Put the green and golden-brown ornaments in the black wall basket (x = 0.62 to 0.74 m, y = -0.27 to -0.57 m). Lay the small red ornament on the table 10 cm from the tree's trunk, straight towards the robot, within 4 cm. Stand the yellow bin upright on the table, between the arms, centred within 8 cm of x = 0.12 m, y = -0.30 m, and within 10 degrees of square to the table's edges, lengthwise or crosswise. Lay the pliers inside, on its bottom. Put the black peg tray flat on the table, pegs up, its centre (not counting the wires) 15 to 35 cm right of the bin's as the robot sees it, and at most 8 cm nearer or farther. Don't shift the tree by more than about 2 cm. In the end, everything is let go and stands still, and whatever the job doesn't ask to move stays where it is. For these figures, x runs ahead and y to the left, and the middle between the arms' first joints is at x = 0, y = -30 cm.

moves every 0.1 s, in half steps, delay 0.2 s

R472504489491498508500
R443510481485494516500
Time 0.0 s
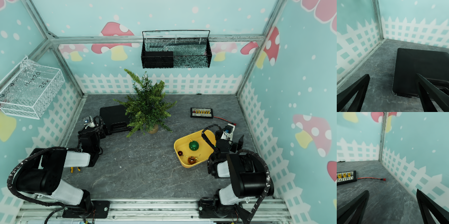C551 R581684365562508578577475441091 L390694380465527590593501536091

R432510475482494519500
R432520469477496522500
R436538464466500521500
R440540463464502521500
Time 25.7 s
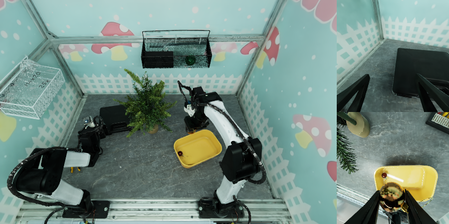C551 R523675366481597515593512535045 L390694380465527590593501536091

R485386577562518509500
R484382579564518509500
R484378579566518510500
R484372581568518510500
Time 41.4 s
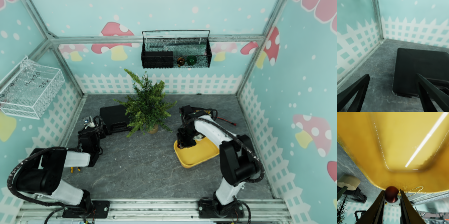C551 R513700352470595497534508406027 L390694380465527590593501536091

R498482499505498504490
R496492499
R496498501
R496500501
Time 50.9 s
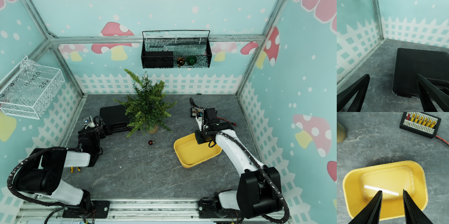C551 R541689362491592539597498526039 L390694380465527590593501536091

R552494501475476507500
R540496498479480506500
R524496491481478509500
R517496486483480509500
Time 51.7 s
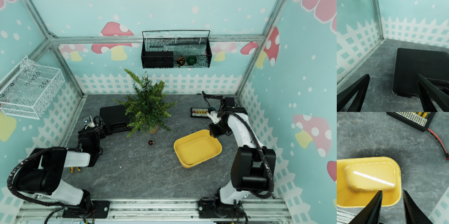C551 R556689367489597522593502536039 L390694380465527590593501536091

R497496489490490512500
R497494489490492512500
R497494491491492510500
R499494491491492510500
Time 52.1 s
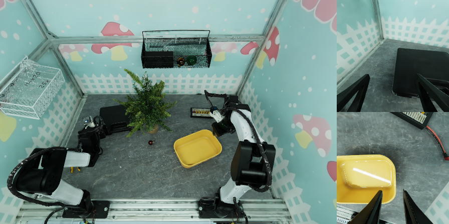C551 R559689367489598518592503539039 L390694380465527590593501536091

R493496488493494510500
R490496486495494511500
R486496485495496511500
R483496487495496511500
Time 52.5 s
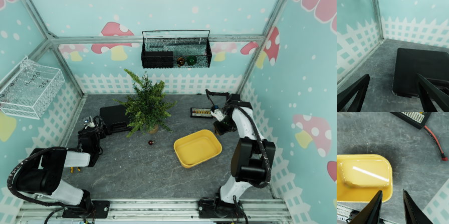C551 R561689368489598517592503540039 L390694380465527590593501536091

R483496487496496511500
R485494489496496511500
R486496490497498510500
R490496493498498508500
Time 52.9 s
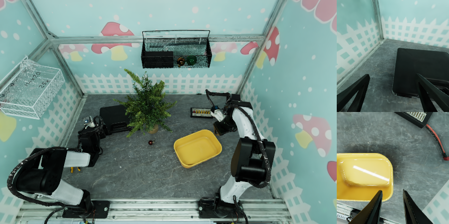C551 R561689367487598516591505541039 L390694380465527590593501536091

R493496496
R496498499
hold
hold
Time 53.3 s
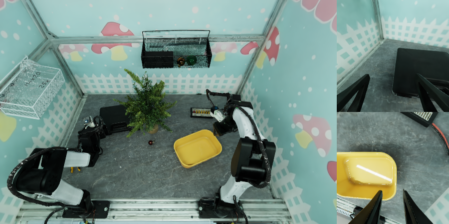C551 R559689366484598515590509542039 L390694380465527590593501536091

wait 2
R500530500
R498560499
R497564495
R499574498
R500578506
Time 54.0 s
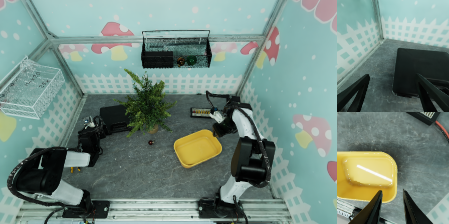C551 R559694365483598513590510542039 L390694380465527590593501536091

R500568508
R500566508
R499562510
R498548506
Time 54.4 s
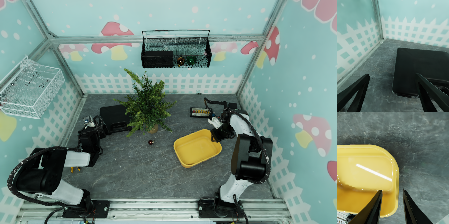C551 R559704365483598512590510541039 L390694380465527590593501536091

R498534501
R499518504
R498512501
R497512497
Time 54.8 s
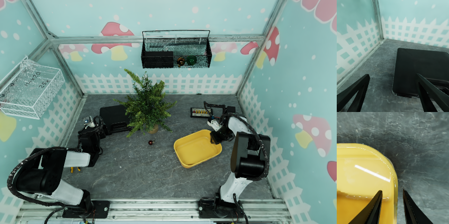C551 R559708366484598514590509542039 L390694380465527590593501536091

R498512493
R500510494498502499461
R499506496498502499461
R501502498498502499481
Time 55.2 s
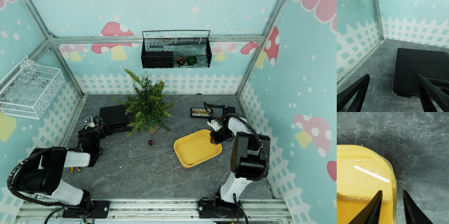C551 R559709366484598515590509542019 L390694380465527590593501536091

hold
hold
hold
R501478498
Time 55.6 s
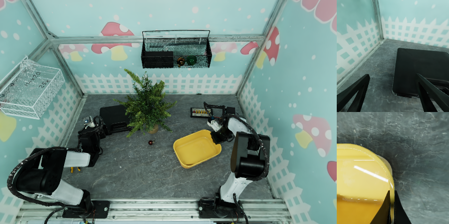C551 R559710366484598515591509541003 L390694380465527590593501536091

R500456500
R500434500
R499416504
R497430503
R496448499
R495462494
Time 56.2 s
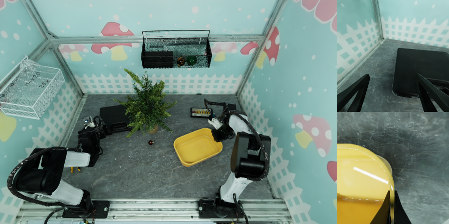C551 R560703366485598513591509540003 L390694380465527590593501536091

R496468499
R497468503508498500498
R496466505510498501498
R498470508508498500498
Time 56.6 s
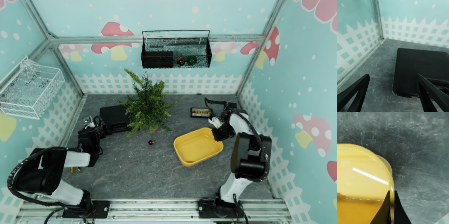C551 R560703365484598511591510540003 L390694380465527590593501536091

R498478508506498500498
R496492505
hold
R496502499
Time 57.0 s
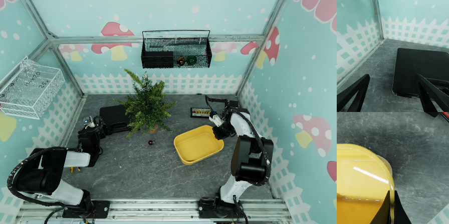C551 R560698366485598515591508541003 L390694380465527590593501536091

R498502499
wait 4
R475502480499504502498
R453504461499510502498
R436504441499514502498
R453502456500516500498
R460502461502520501498
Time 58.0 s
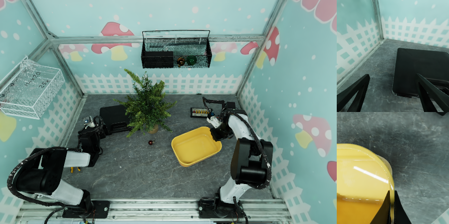C551 R553699361484598514591509541003 L390694380465527590593501536091

R458508460501524498498
R448512444499526498498
R464508462499522496498
R467506463499526496498
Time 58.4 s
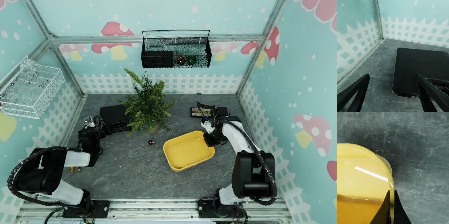C551 R543698352484598515592510537003 L390694380465527590593501536091

R464508462499528496498
R453512448499528496498
R466508462501524496498
R469508465501528496498
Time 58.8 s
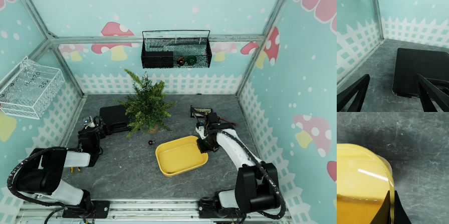C551 R535698345485598515594510532003 L390694380465527590593501536091

R465510464501530496498
R454512452502530494498
R468508467501526496498
R469506470504530495498
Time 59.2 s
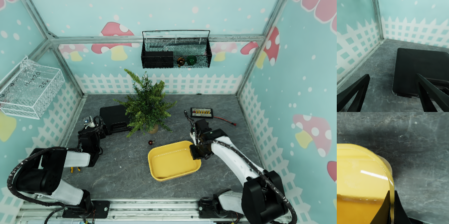C551 R526698336486598515596509526003 L390694380465527590593501536091

R466508467504532495498
R451510454504532495498
R469508470503528497498
R472510475504532495498
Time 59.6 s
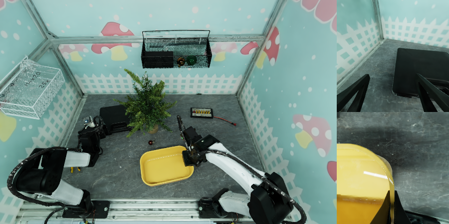C551 R517698328487598515597509521003 L390694380465527590593501536091

R468512474506534495498
R456512466506530495498
R469512478506528495498
R484526497507528496498
